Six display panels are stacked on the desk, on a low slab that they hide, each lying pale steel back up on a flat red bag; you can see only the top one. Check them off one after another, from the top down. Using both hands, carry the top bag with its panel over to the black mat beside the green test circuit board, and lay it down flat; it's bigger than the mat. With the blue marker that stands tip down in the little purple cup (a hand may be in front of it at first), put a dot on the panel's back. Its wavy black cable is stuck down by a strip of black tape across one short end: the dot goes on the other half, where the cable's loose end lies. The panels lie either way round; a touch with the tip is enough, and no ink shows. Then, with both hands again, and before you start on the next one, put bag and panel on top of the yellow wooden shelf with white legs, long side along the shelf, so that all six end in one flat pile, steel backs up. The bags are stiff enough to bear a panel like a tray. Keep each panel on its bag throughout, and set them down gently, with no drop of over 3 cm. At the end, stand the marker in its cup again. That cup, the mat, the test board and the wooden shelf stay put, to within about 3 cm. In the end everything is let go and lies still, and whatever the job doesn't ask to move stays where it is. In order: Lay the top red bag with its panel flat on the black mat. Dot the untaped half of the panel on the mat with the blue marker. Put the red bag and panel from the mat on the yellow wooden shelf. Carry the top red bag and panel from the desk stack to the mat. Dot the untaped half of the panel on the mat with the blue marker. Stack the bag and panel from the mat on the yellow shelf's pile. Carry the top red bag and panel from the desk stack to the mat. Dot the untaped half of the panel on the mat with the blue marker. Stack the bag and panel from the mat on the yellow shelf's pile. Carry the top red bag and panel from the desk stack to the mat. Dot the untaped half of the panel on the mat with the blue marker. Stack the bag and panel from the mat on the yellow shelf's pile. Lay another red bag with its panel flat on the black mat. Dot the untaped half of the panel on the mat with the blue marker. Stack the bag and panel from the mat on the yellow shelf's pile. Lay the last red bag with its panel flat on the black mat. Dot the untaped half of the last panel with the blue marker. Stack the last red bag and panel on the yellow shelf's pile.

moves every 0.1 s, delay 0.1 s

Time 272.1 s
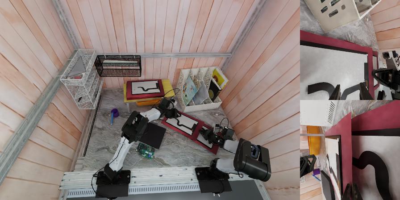C551 R596715350449553568543584467005 L561705376585552508551421466026

R511496492505495497500
R513497490504496497500
R507499492503496498500
R505500491502497499500
R505501491501497499500
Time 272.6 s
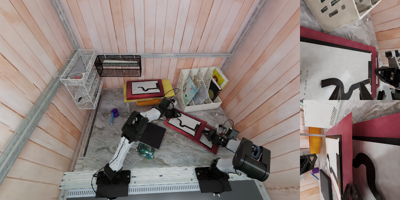C551 R601713348449551570546584472005 L561705376585552508551421466026

R506502491
R504502493
R504503493499499500500
R505503492498500501500
R506504491496501502500
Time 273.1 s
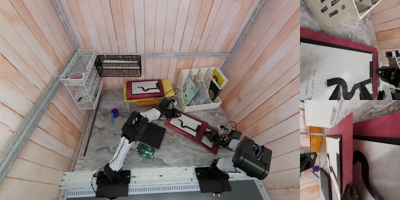C551 R603714347448550569545585472005 L561705376585552508551421466026

R505504491496502502500
R503503493497501501500
R501503495
R500502496
R500502496
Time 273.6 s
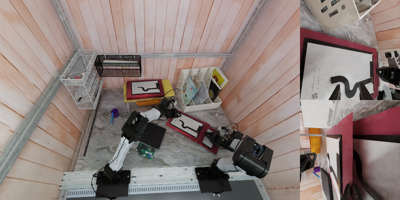C551 R604714345449551569543585469005 L561705376585552508551421467026

R500502496
R500502496
R499503497
R499502497
R499502498
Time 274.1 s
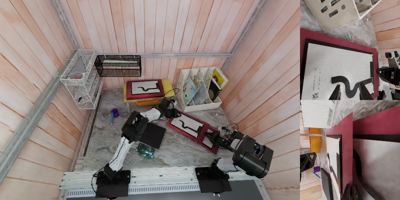C551 R605714345449551569543585469005 L561705376585552508551421467026

R499502498
R499502498
R500502498
R500502499
R500502499
R500502499
R500502499
R500502499
R500502499
R500502499
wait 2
R506501496502498496500 L500502500
R512501493505496493500 L500505500
R517502490505496493500 L500507500
R520502489504496493500 L500508500
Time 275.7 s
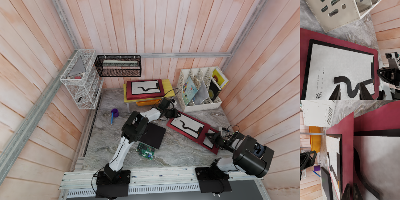C551 R607714342447550569543586471005 L561706375585552508551421467026

R522502489503497493500 L500509501
R523502489502497493500 L500511501
R524503489501498493500 L500513501
R524504488500498494500 L501515500
R523504488500498494500 L501518500
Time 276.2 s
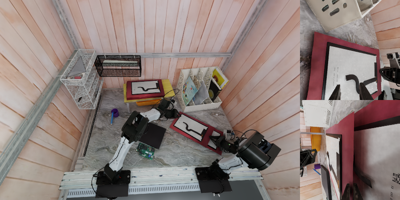C551 R613714338447549569543586471005 L561706375586551509551421466026

R521504489500498495500 L501521500
R515503492500498495500 L500522500
R513503494499499496500 L500526499
R512502495498500497500 L500528499
R512503496497501499500 L500529499
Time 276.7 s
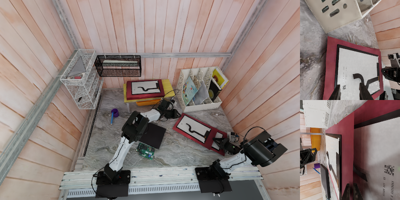C551 R617714335447549569543586472005 L561708376586550509550421465026

R510503497 L500528499
R509503499 L500528499
R508503499 L501527499
R508503499 L501525499
R508503500 L500523499
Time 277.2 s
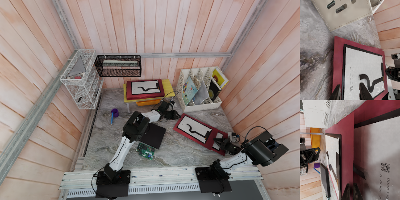C551 R618714334447550569543586471005 L561711376586550509550421465026

R507503500 L500520499
R506503500 L500519499
R505503500 L500520499
R504503500 L500520499
R504503500 L500517498
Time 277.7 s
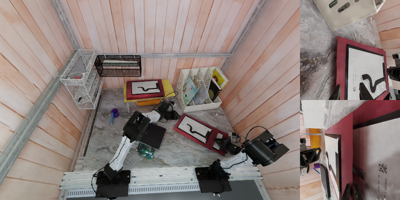C551 R619714334447550569542586470005 L561714376586551509550421466026

R503502500 L500510499
R502502500
L501498500
hold
hold
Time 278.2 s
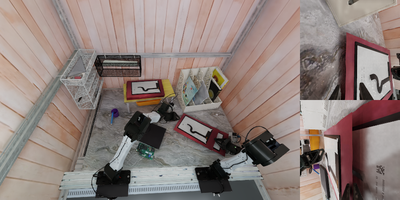C551 R620715334448551569542585469005 L561716376585551509551421466026

hold
hold
hold
R499501499500500500514
R499500499500500500506
R497497501
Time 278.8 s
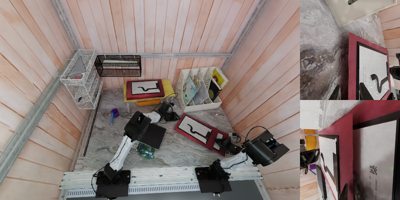C551 R621716334450553568545583468014 L561717375585551509551421466026

R496496502502500502500
R496495502503500503500
R496495502503500503500
R496496502502500503500
R497495500500500501500
R499495499498501499500
R500493498497501498500
R501492497497501497500
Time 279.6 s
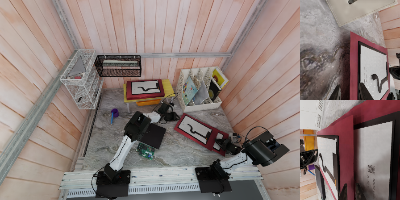C551 R622716333451556567548581466011 L561717375585552509551421467026

R501493496495502497500 L500499499499500499500
R500494495492503497500 L500499498498500499500
R501492494489503494508 L500500498497499497500
R501490493487503491508 L500499498496499496500
R501488493486502488511 L500499498497500495500
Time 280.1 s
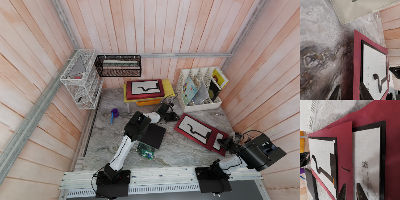C551 R625714332461568562557571459018 L560718375585552509551420470026

R502487493486501486507 L501498499498500494500
R505490495486499486514 L502497500500501494500
R510494497486498486511 L502496500500501495500
R513496500486497485517 L502496500500501496500
R515497500486496484511 L502497499
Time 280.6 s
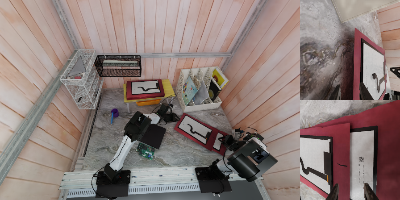C551 R628711330476584549573549452040 L561718374587548509548418471026

R516496501488495484516 L501499499
R517496501489494483511
R518501497490496486513
R517505495491498490508
R516506495494499493500 L499502500
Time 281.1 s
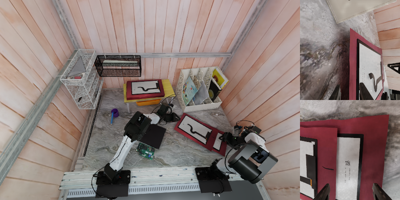C551 R633712329489593534583527452062 L561717374589546508546416470026

R512507498497499495500 L499503501
R509506502499499496500 L499503501
R506507504 L499503501
R503506503 L499503501
R501507503 L499502501
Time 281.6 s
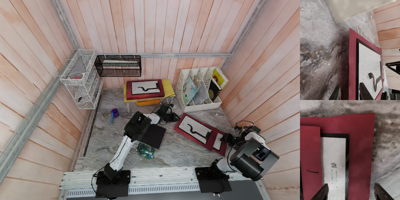C551 R636715328493595530585521451063 L561717374589546508546416470026

R500509503 L499502501
R499511503
R499510503
R499506503
R499503503
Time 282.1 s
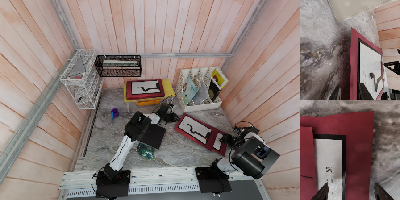C551 R637718328493595529585521451063 L561717374588546508546416470026

R498501503
R498502502
R497502502
R497501502
R498500502
